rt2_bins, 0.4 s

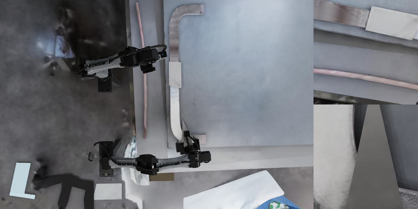R 471 -144 48, -8 47 -88, 99 16 0, 92. L 274 296 276, 41 7 -91, 21 -98 2, 82. Camera 240 68 2000, 3 0 -100, 100 -2 3

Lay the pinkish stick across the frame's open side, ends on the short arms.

0 117 119 175 128 130 78 0 121 118 87 100 150 212 75
